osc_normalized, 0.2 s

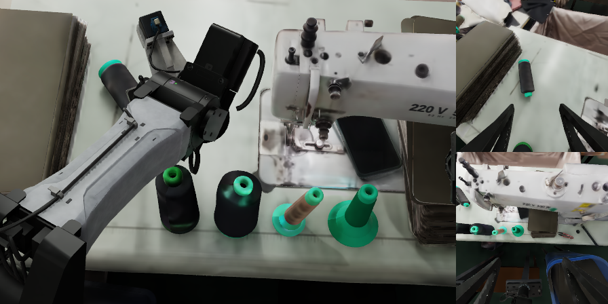R 273 -275 318, 50 -1 -86, 0 -100 1, 95. L 476 85 142, 65 34 -68, 44 -90 -3, 71. Camera -1 -4 849, 48 0 -88, 0 -100 0

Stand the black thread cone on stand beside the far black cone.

[0.000, 0.000, 0.000, 0.000, 0.000, 0.000, -1.00, 0.025, 0.041, -0.128, -0.023, 0.030, 0.078, -0.50]
